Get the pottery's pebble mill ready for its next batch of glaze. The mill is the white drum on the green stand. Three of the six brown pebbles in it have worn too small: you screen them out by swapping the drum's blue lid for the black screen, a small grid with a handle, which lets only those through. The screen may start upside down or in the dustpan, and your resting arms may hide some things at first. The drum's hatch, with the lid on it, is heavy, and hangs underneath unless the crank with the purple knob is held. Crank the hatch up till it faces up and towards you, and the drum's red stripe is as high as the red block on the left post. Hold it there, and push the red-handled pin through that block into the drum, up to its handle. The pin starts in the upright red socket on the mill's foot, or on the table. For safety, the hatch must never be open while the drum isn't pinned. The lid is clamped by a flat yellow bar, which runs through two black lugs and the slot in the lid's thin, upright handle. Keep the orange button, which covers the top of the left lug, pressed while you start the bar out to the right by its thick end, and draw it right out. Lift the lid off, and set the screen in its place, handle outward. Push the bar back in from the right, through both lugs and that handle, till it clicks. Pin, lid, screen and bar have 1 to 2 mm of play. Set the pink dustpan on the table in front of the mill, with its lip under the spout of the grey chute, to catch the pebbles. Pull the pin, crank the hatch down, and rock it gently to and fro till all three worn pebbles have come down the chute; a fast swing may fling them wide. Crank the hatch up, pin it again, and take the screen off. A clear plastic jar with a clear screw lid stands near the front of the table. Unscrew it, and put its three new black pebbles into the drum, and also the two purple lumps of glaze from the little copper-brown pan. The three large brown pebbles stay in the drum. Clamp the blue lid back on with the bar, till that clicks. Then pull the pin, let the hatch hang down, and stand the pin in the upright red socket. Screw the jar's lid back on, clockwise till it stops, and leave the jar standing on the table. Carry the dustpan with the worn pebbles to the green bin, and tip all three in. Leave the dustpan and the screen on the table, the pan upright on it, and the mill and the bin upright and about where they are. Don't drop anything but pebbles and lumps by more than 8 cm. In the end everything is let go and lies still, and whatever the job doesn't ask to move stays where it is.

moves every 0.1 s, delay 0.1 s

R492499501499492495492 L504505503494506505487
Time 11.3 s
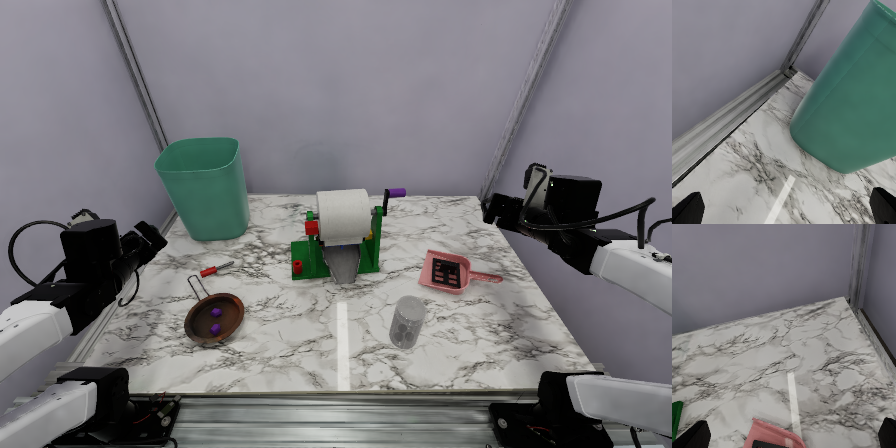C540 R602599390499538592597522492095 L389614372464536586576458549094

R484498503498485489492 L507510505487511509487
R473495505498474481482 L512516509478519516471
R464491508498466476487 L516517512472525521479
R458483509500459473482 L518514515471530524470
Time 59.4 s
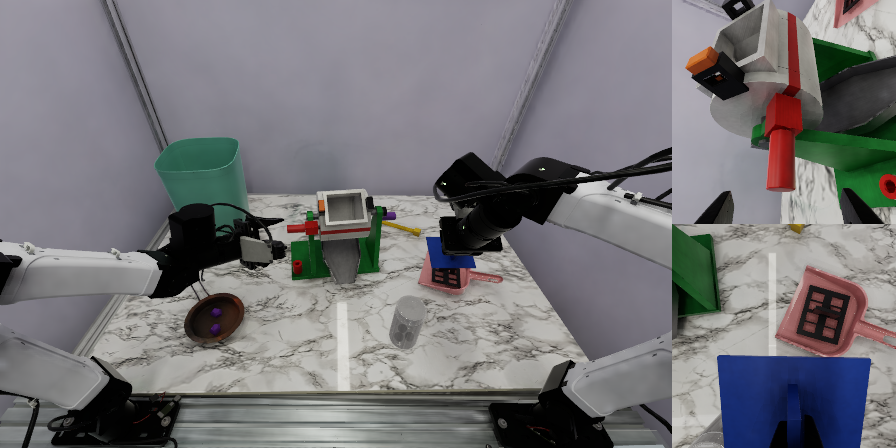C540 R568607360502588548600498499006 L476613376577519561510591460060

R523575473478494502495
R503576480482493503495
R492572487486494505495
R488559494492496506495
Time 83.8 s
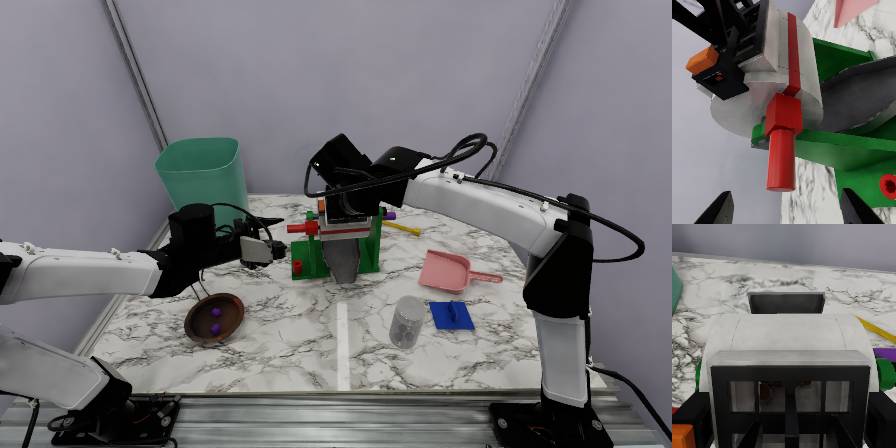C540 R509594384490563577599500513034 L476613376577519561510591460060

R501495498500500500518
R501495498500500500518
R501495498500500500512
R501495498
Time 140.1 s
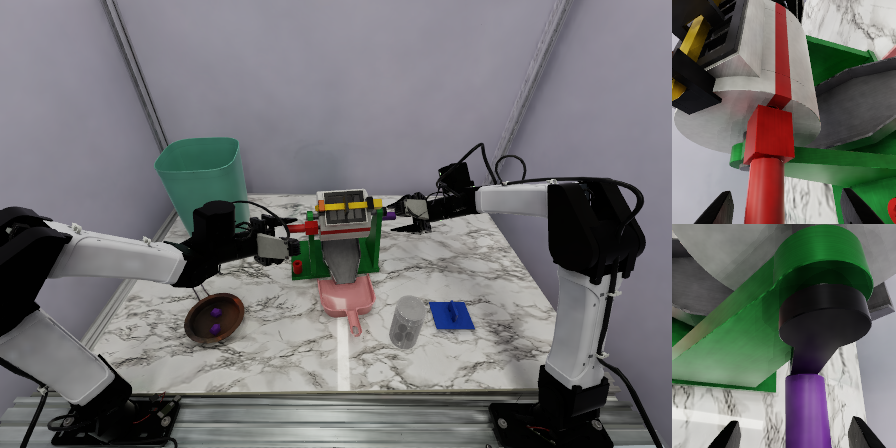C540 R540625407416548526490440579060 L483617382578522559507590457060

R490494507 L505490503503500498480
R493491507503500501500 L505490503503500498487
R493489507503500501500 L505491503
R493490506503500501500 L504493503
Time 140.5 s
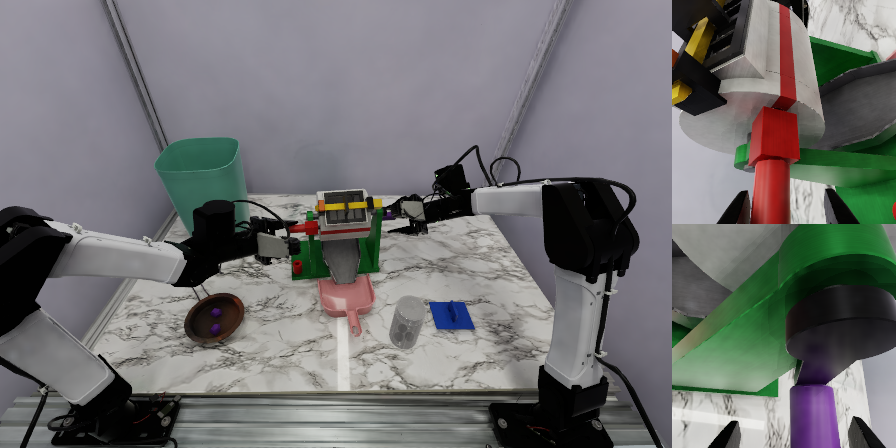C540 R539626408416548526490440579060 L483616382578521559508591458041

R494493504 L502496502
R495495502502500501479 L501499501500499500480
R496496502502500501479 L500500500500499500480
R497496503502500501486 L500500500499500500487
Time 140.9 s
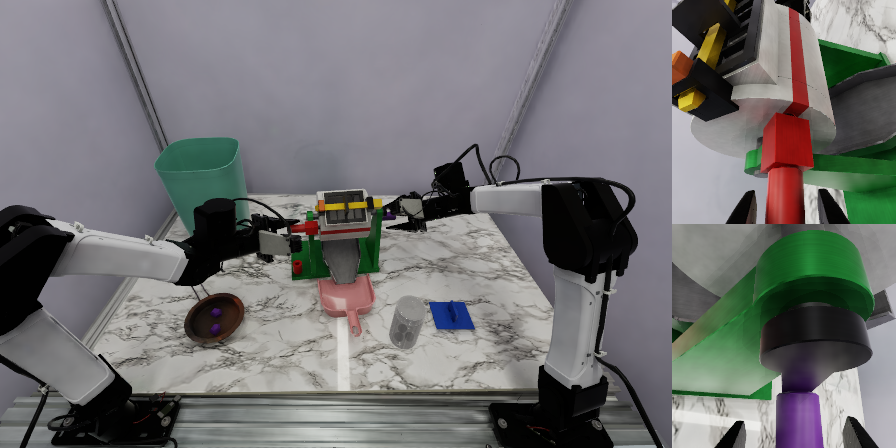C540 R538624408416547527491439579047 L484614383578519560508591460027

R499497502
R500498502
hold
R500501500500500500479 L500500500499500500480
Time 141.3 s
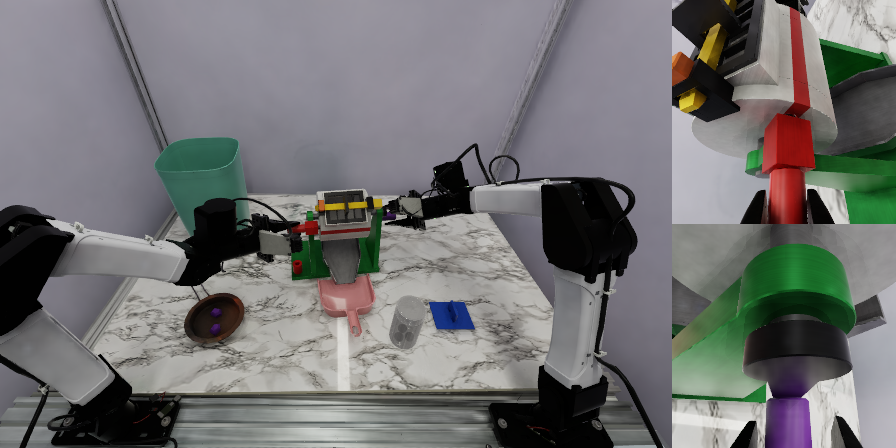C540 R537624409416546528491438578040 L484614383578519560509591460021

R500501500500500499479 L500500500499500500480
R500501500500500499486 L500501499499500500481
L500501499499500500481
L500500499499500500481
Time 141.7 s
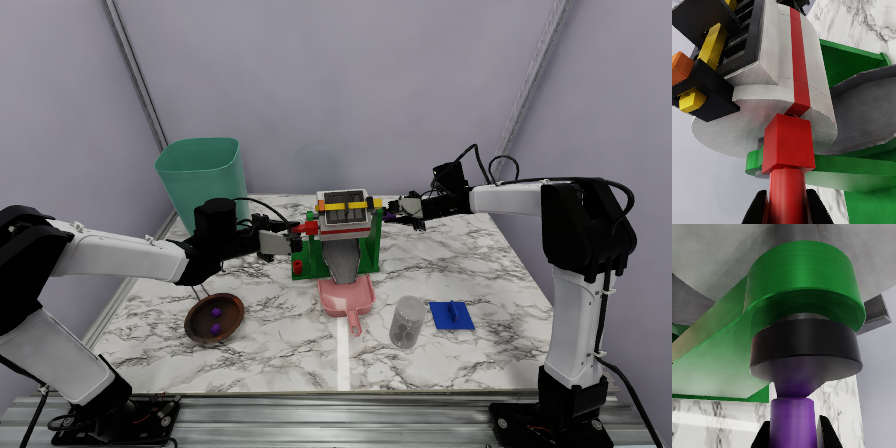C540 R537624409416547527491439578023 L484614383578519560509591460020

hold
R500499501501500500506
hold
hold
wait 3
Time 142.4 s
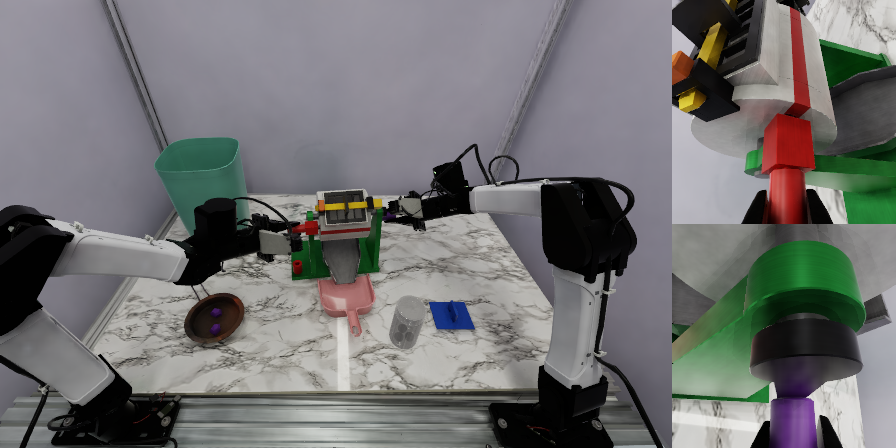C540 R537624409416547527491439578023 L484614383578519560509591459020

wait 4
R502507499498501498500
R504514497496502497500
R505521495493502496500
R507527494491503494500
R506527494491503495500 L492501500
R506526493491502495500 L485502500500499501490
R506526493491502495500 L480502498
R506526493492502495500 L477501495501501500490
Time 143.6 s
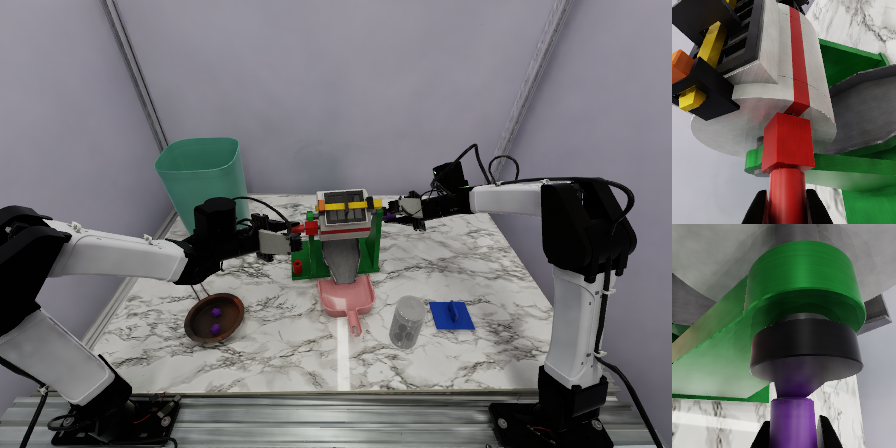C540 R537624409416547527491439578023 L484614383578520560509591459020

R506526493492502495500 L481501496
R506526493492502495500 L488501497
R506526492491502495500 L495501498502502500490
R506526493491502495500 L496501498503502500490
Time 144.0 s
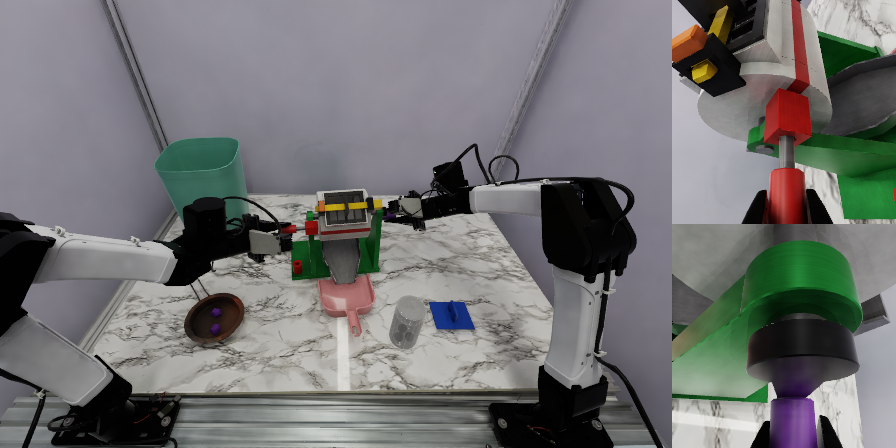C540 R537624409416547527491438578023 L479614382577521560509590457020

R506526493491502495500 L497501498503501500490
R506525493492502495500 L498501498
R506525493492502495500
R506525493492502495500
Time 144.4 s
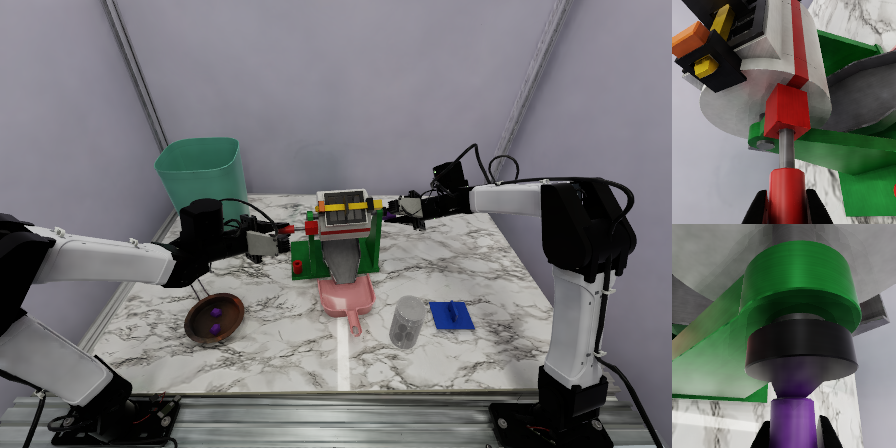C540 R537624409416547527491438578023 L478614382578519560509591459020

R506525493492502495500
R506525493492502495500
R505520499491502495500
R504514505491503495500
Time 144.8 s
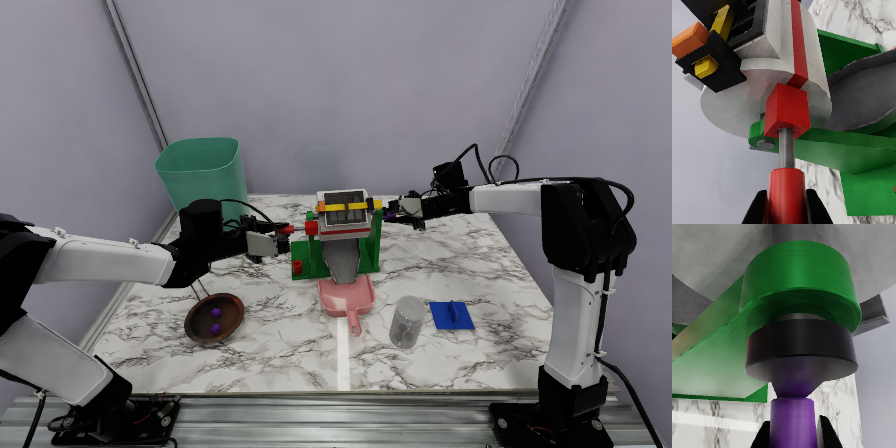C540 R537624409416547527491438578023 L478614382578519560509591460020

R504508508491503495500
R505506508491503495500
R505505504491503495500 L500501500499500500504
R506505501491503495500
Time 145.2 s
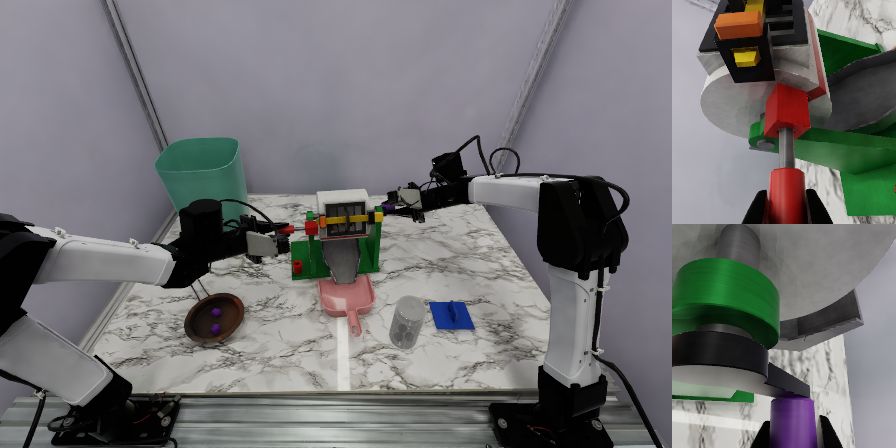C540 R537619413416548527491439579023 L478614382578519560509591460020

R506503498492502495500 L500501500499500500514
R507500496492502495500 L500501500500500500507
R507498493493502496500
R508496490493502496500 L499501502
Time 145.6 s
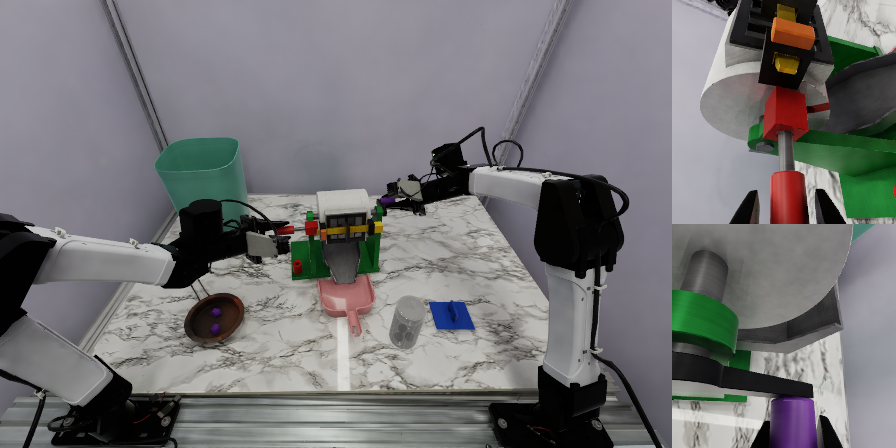C540 R536615414417549526490441580023 L478615381579519559509591459029

R508497486493502496500 L499500502
R508493484494502496500 L499499503
R509490481494502497500 L499499503
R509487477494502497500 L499499503
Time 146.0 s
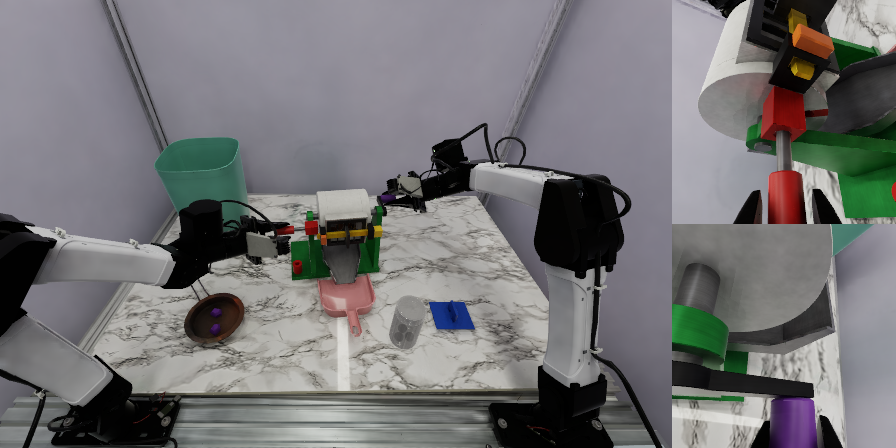C540 R536613414417550527490441580023 L478615381579519559508591459027

R510486473493501498500 L499499502
R511488469492501498500 L499499502
R511494465490501498500 L499499502
R511502464489501497500
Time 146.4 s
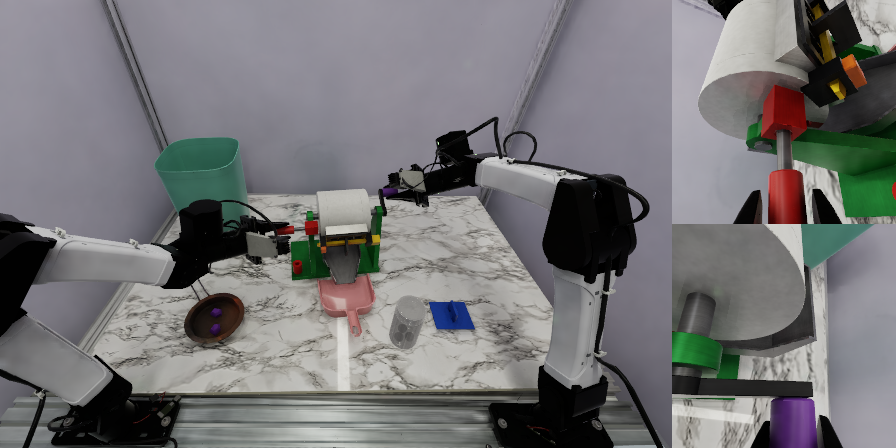C540 R537606412418549530491437577023 L478615381578519559509591459027

R511509464488501497500
R511514464487501497500
R511518464486501497500
R510522464486501497500
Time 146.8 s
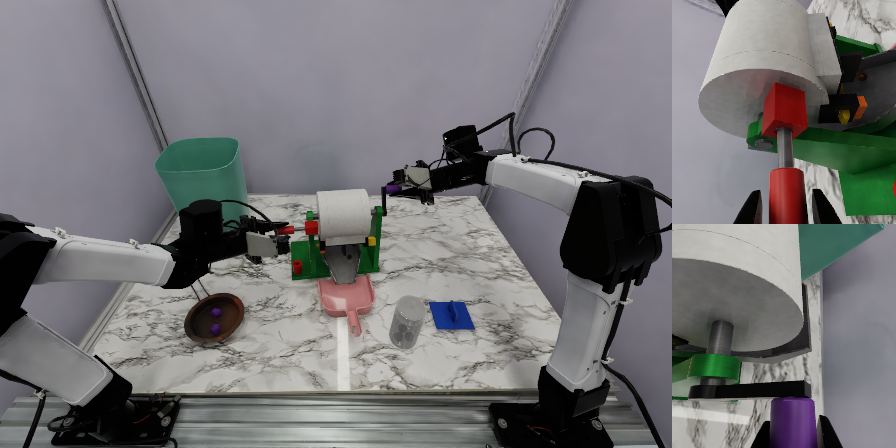C540 R538601407417547531491435576023 L478615381578519560509591460027

R510525464486501497500
R510528465486501497500
R510531465485501497500
R510534466485502496500
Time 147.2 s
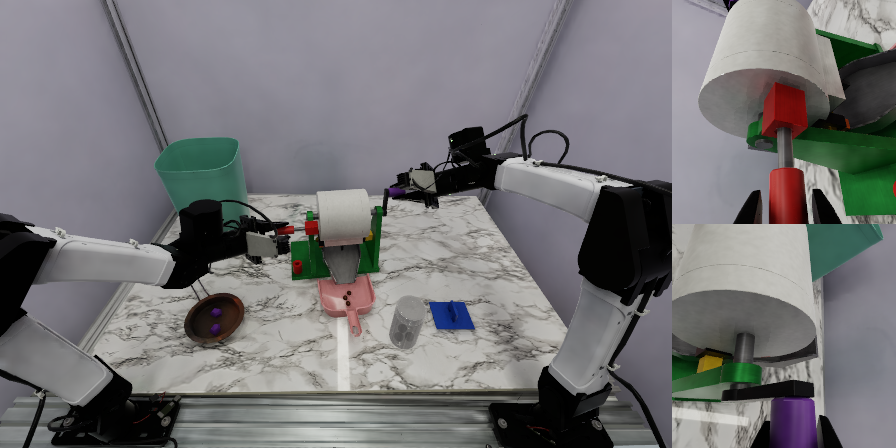C540 R539599401417546531491434575023 L478615381578519560509591460027

R509535470485502496500
R509535474485502496500
R507532484485502496500
R506528493485502496500
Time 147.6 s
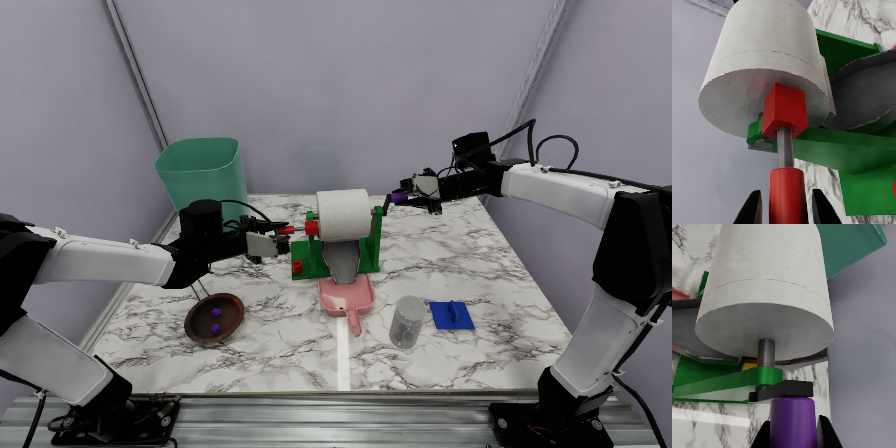C540 R539600396417546530491435575023 L478615381578519560509591460027

R505526499485502496500
R505525504485502496500
R504526505486502496500
R505526504486502496500
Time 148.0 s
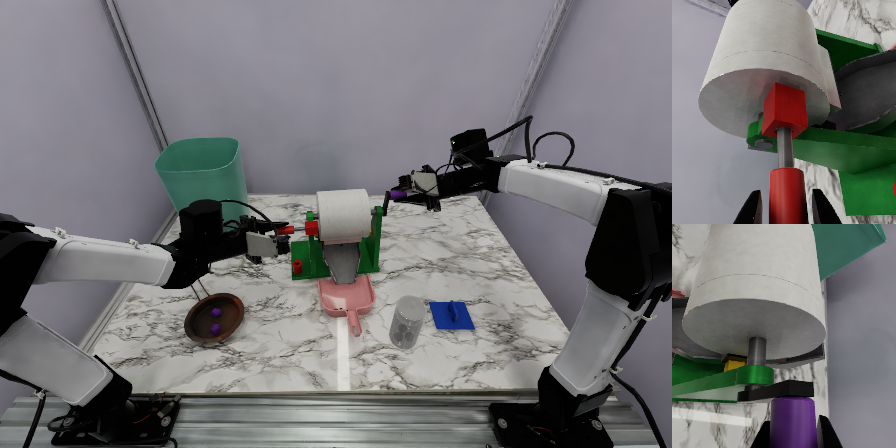C540 R539599399417547530491435576023 L478615381578519560509591460027

R506527498486502496500
R506527493486502496500
R507527490486501497500
R507527489486501497500
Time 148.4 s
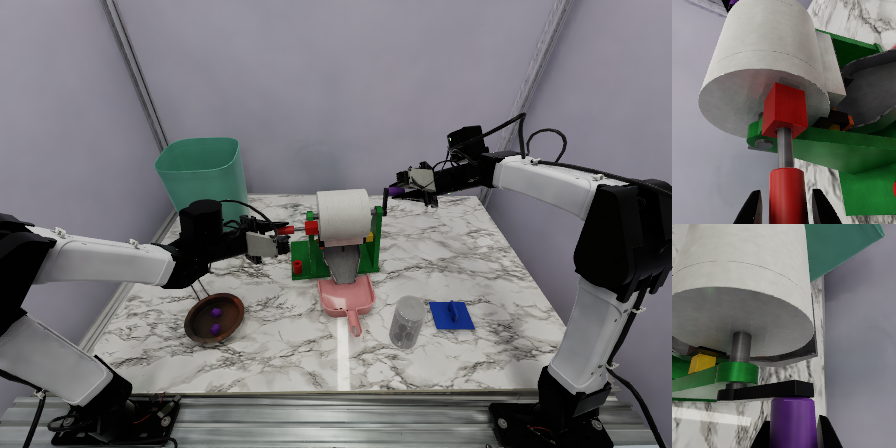C540 R538600402417547530491435576023 L478615381578519560509591460027

R507527489486501497500
R507527489486502496500
R507527489486502496500
R507527489486501497500
R505526496487501497500
R504525504488501498500
R503530510488501497500
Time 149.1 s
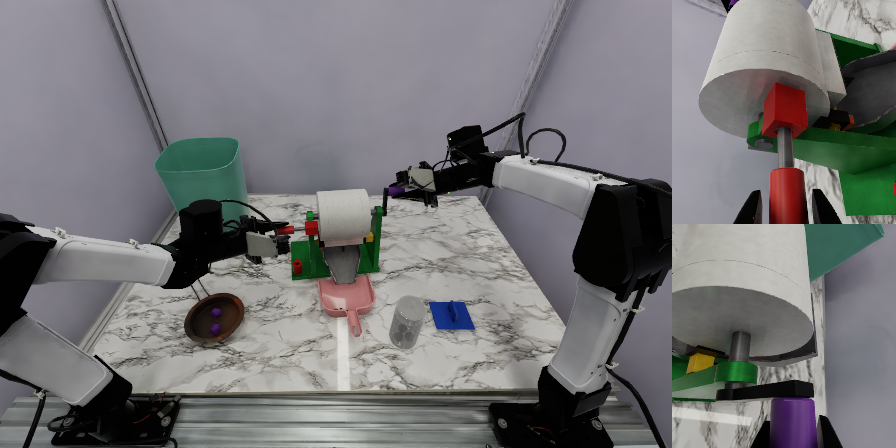C540 R538600403417547530491436576023 L478615381578519560509591460027

R503534513487501497500
R504537510487501497500
R505538507487501497500
R505537503488501497500
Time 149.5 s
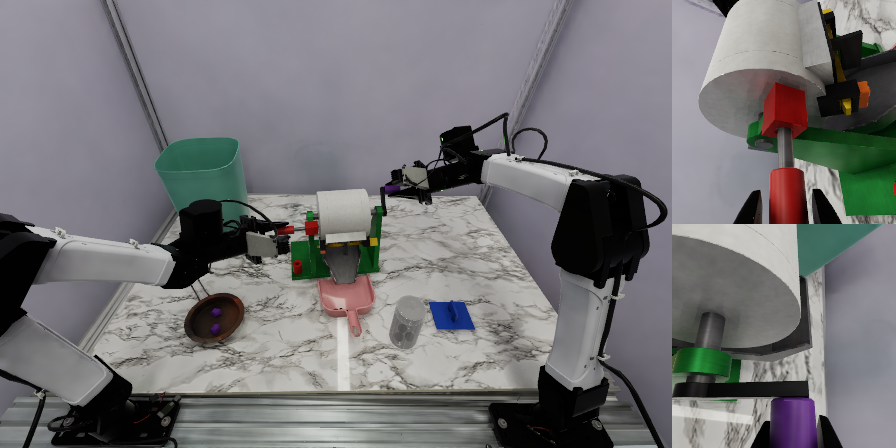C540 R537604410418548530491437577023 L478615381578519560509591460027

R506536501489501497500
R506536499489501498500
R506536499490501498500
R506537498490501498500
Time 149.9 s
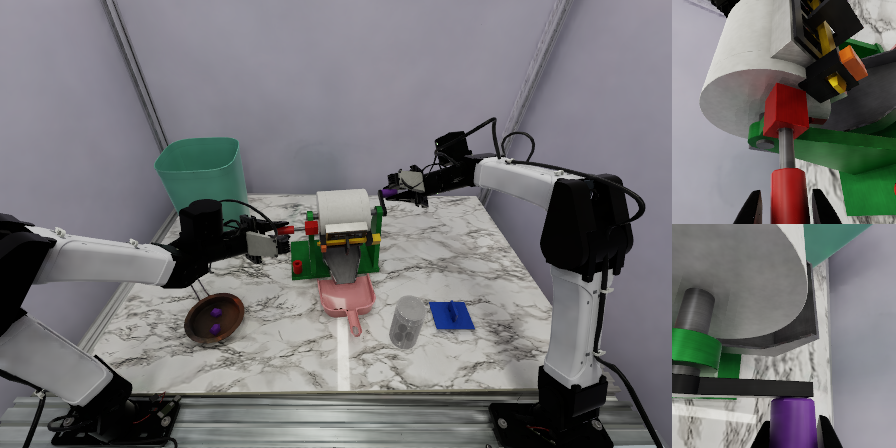C540 R537609413418550529490439578023 L478615382578519560509591460027

R505538497491501498500
R506539495491501498500
R506539494492501498500
R507540493493501499500
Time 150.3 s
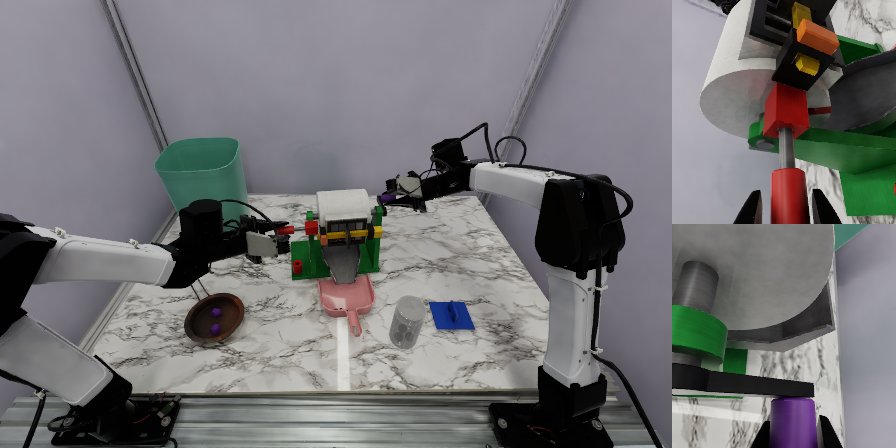C540 R536614414419551528490441580023 L478615382578519560509591460027

R507540492493501499500
R507540490493501499500
R506537490494501499500
R506534489495501499500
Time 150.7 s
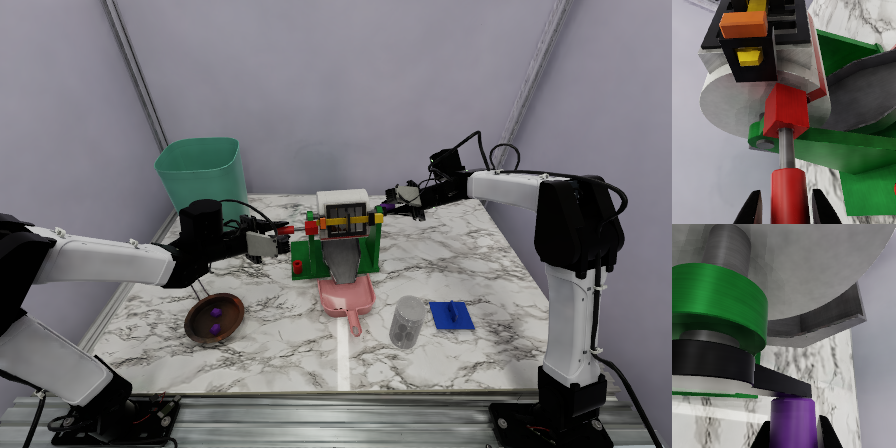C540 R537620412418552525489443582022 L478615382578519560509591460027

R506533489497502499500
R506531489498502498500
R507532488497503497500
R506530490496503496500
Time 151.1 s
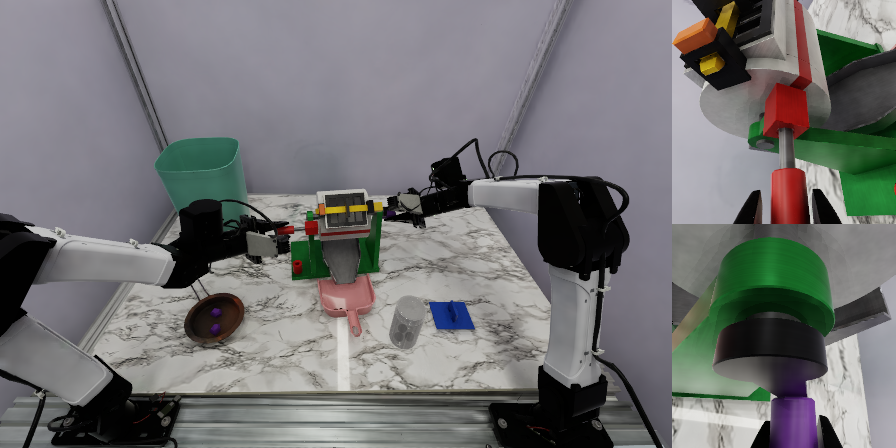C540 R537624410417549525490442581022 L478614382578519560509591460027

R506529491494503496500
R506528492493503496500
R506529491492503495500
R506529491492503495500
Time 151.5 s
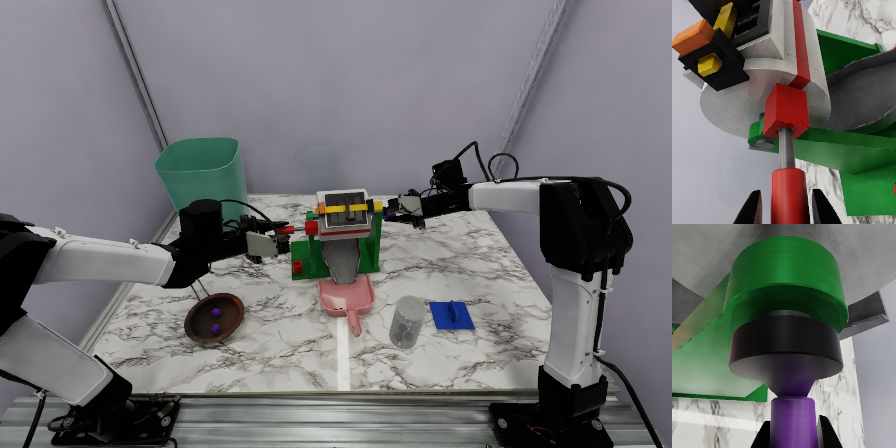C540 R537624410416548526490439579022 L478614382578519560509591460027

R507530490491503495500
R507530490491503495500
R507530490491503495500
R507530490491503495500
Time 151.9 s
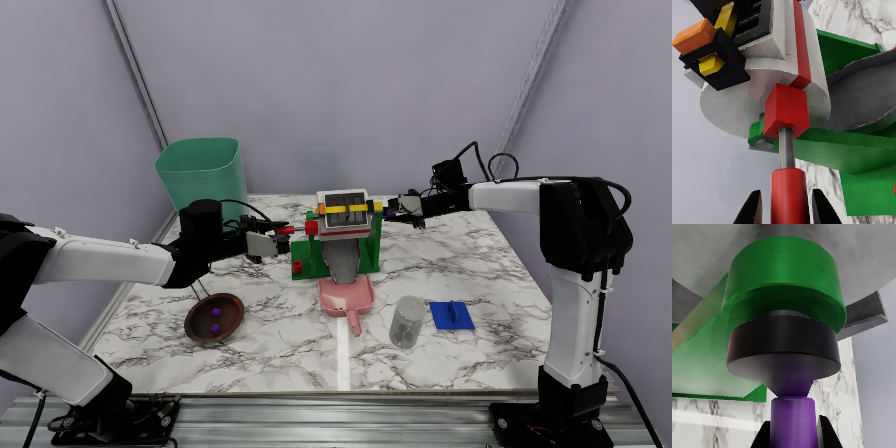C540 R537624410416548526490439579022 L478614382578519560509591460027

R506530490491503495500
R507530490491503495500
R507530490491503495500
R507530490491503495500
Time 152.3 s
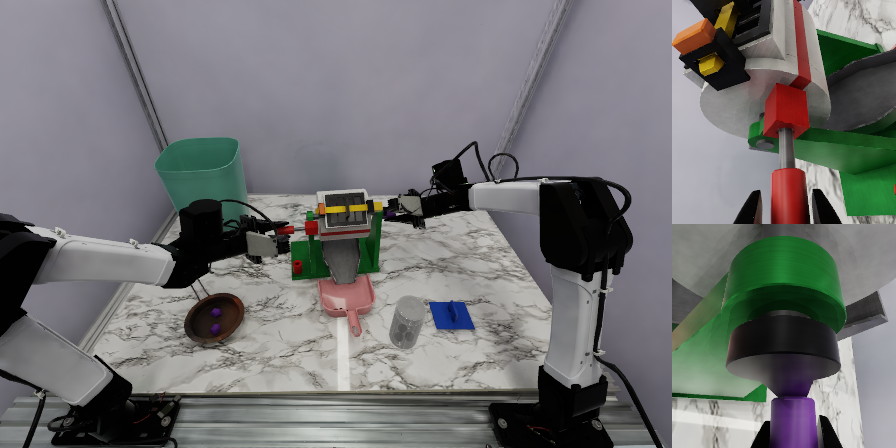C540 R537624410416548526490439579022 L478614382578519560509591460027

R507530490491503495500
R507530490491503495500
R507530490491503495500
R507530490491503495500
R507531488491503495500
R507532486491503495500
R507534484491503495500
R508534482491503495500
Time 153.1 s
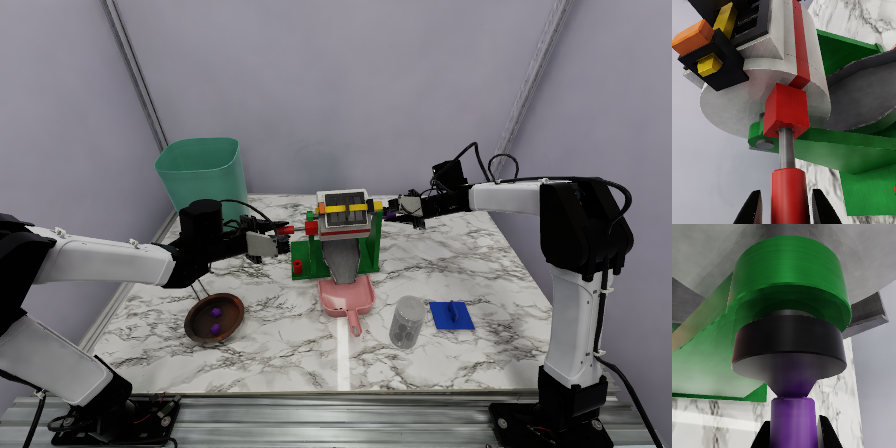C540 R537624409416547527490439578022 L478614382578519560509591460027

R508533484490503495500
R507532485490503495500
R507530487490503495500
R507531487490503495500
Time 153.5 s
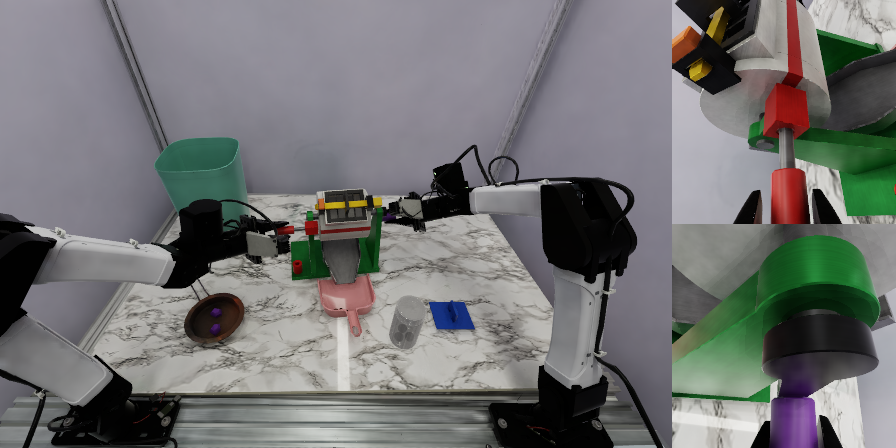C540 R537625408416547527490438578023 L478614382578519560509591460027

R507531487489503494500
R507531487489503494500
R507531487489503494500
R507530487489503495500
R507530487490503495500
R507530487489503495500
R507531487489503494500
R507531487489503494500 L500500500500500501491
R507531487489503494500 L500500499501500501491
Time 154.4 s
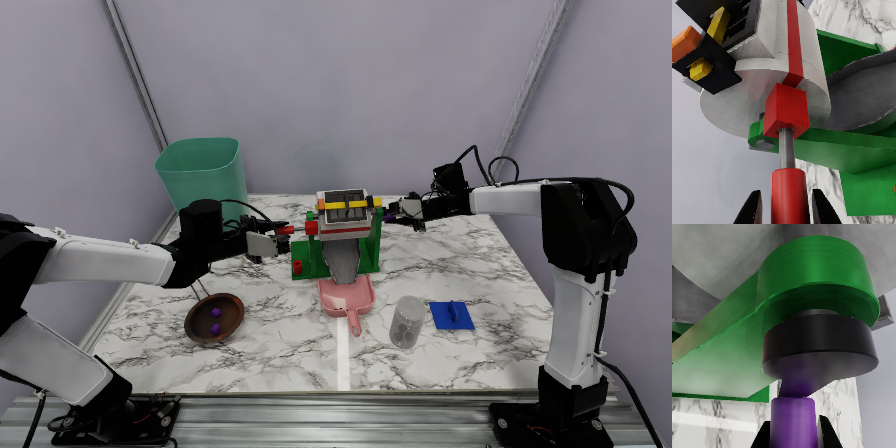C540 R537625408416547527490438577023 L478614382578519560509591460025

R507530487489503495500 L500500500501500501494
R507530487489503494500
R507530487489503494500 L504499497501502500500
R507530487489503494500 L509497493501505499500
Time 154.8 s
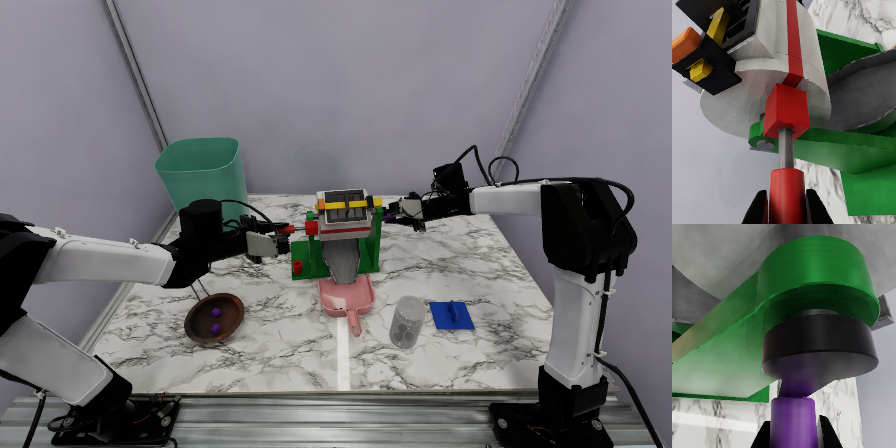C540 R537625408416547527490438577023 L478614382578519560508591460020

R507530488490504495500 L514496492501506499500
R507530487489503495500 L518495490501507498500
R507530487489503494500 L521495491501507498500
R507531487489503494500 L523496493501506498500
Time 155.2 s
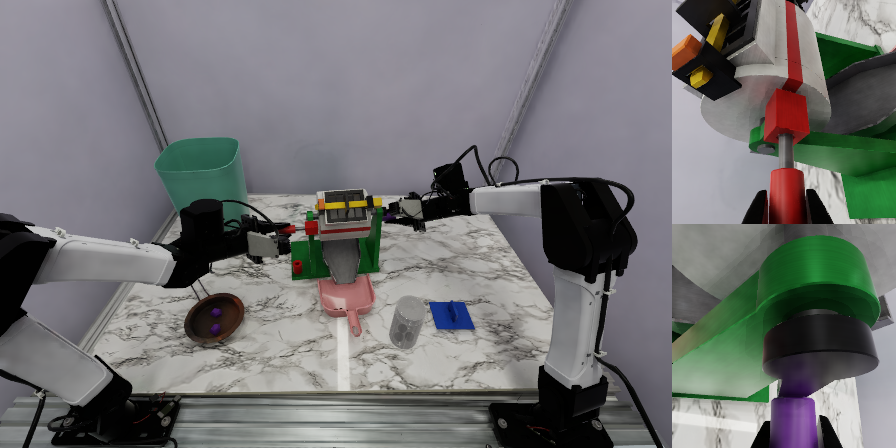C540 R537625408416546527490437577023 L479614381578519559508592461020

R507531487489503494500 L525495493501506498500
R507530487489503495500 L526495493501505498500
R507530487489503495500 L526495493501505498500
R507530487489503494500 L526495493501505498500
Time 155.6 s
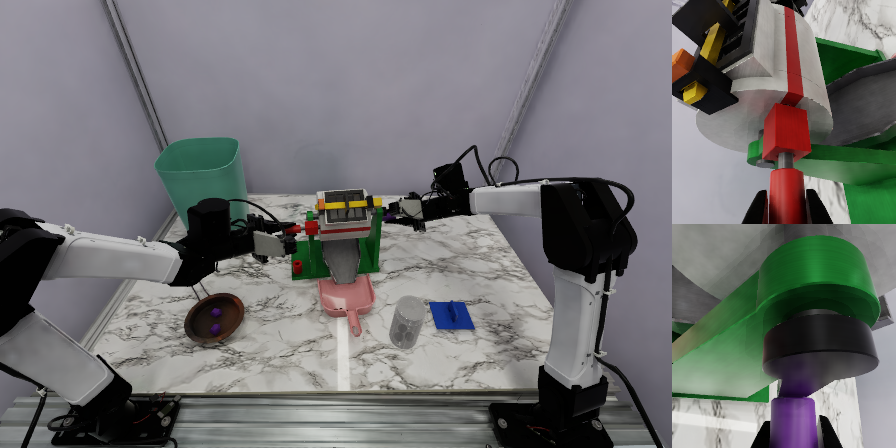C540 R537625408416546527490437577023 L482614382579519559507592461020

R507530487489503494500 L522495493500505498500
R507530487489503494500 L518495492500505497500
R507530488489503494500 L516495491500505497500
R507530487489503495500 L516495491500505497500
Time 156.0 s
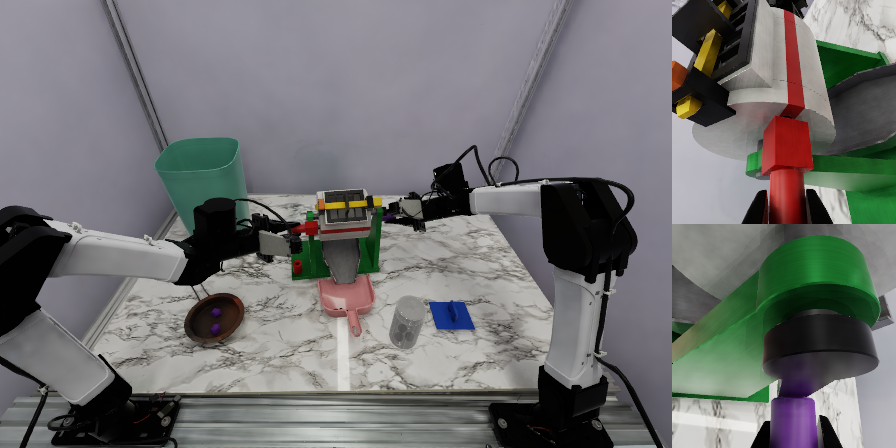C540 R537625408416546527490437577023 L484614382578519559507592461020

R507530487489503495500 L516495491500505497500
R507530487489503494500 L516495491500506497500
R507530487489503494500 L516495491500506497500
R507530487489503494500 L516495491500506497500
R507530487489503495500 L516495491500506497500
R507530487489503494500 L516495491500506497500
R505521490492502496500 L512497494500504498500
R503512492495501498500 L508500496499502499500
R502505494497500499500 L505502497
R500498495499499501500 L502503499498500500500
R500499495 L503503499
R500500495 L503503499
R501500495499500500517 L503503499499500500519
R501501495498500500517 L503503499499500500519
R500500494498499500513 L503503498499500500513
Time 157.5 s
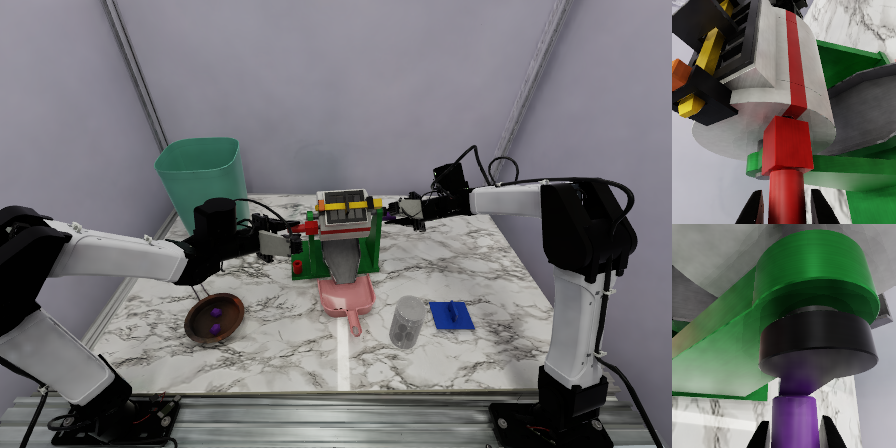C540 R538625409416547528491437577032 L484614382578519559507592462032

R499498493 L502503499
R499497493 L501503500
R498496495 L499503501
R498496495500498502522 L499503501499499500522
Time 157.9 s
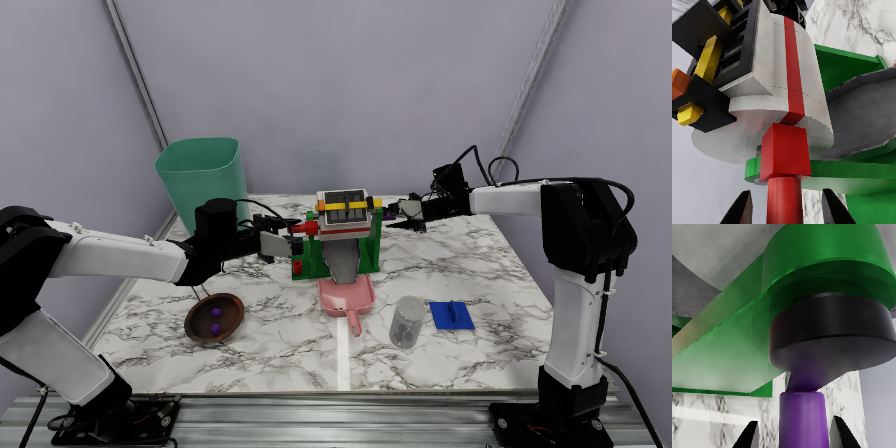C540 R538626409417549528490439578038 L485614382579519559506592462038

R498496496501498502522 L499503501499500500522
R498496496501498502514 L500503501499500500514
R498494498
R499492499
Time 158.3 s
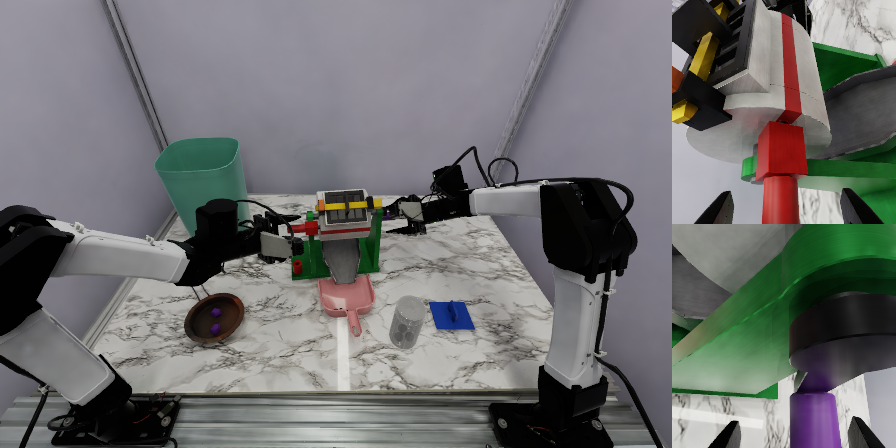C540 R538627407417549526490440579060 L485615382579520559506592461060

R499493500
R499493501
R500494501
R506492501 L495497497
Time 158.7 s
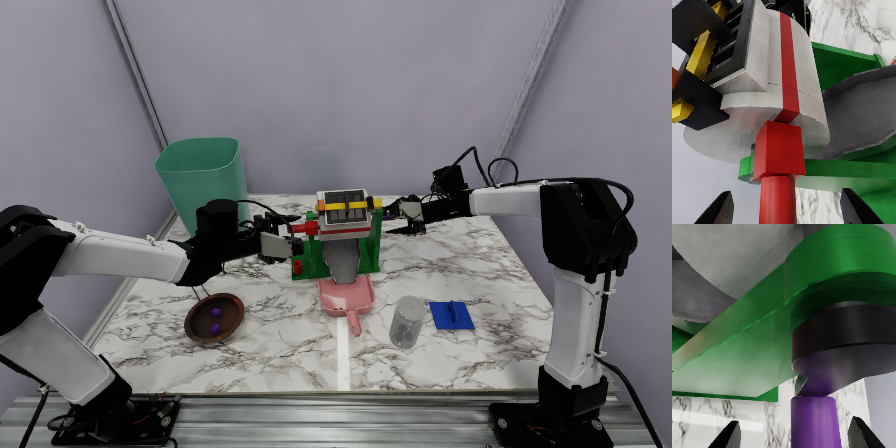C540 R538626407416548526490440579060 L485615382578520559506592460060

R512491500502501500500 L490495494
R520487497 L483493489
R528485495 L478491484501501500500
R532478483 L472488476498500500491
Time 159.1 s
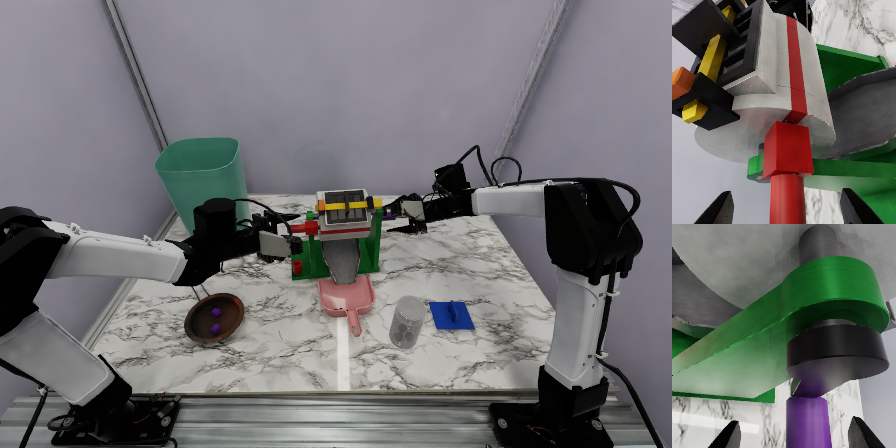C540 R539624406415546526490438578060 L484613381579518559507592462060

R533473471498502499500 L471488471494500501491
R523466452497501498500 L482482469488501502474
R514460442497500499500 L492478471483501502480
R500456446496500499500 L504478476477500503468
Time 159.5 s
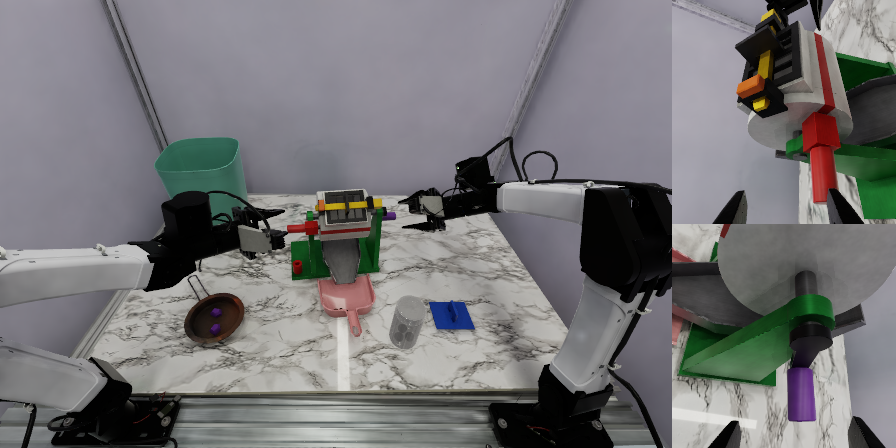C540 R547613397416546528491436576060 L478602375579515560511592463038

R490457454495501499500 L512474479474500503480
R478464472493501498500 L528480487469499503476
R474471487491503498500 L539488496465497503488
R480476502491505497500 L545505507465496504500
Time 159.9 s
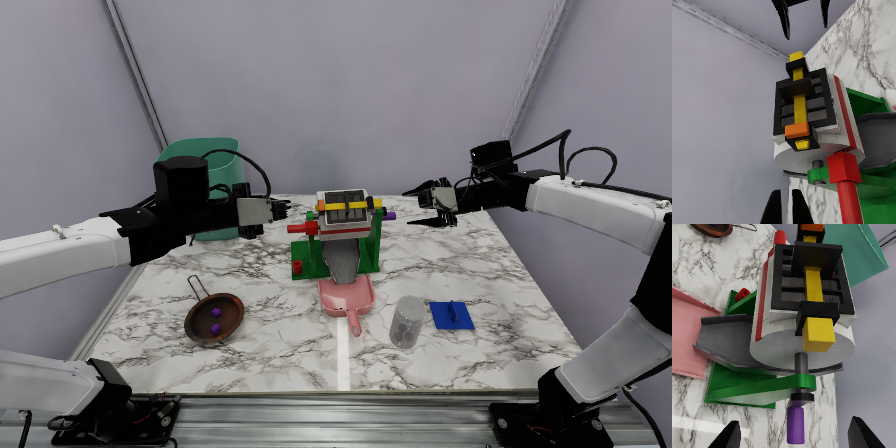C540 R542597382414543525489434574060 L485586370581522555513584448002

R486481508493507497500 L544522513466495506500
R494495510492507496500 L531529511472495507500
R499508511492507496500 L522523508478496506500
R502513512492506496500 L509514501486497504500
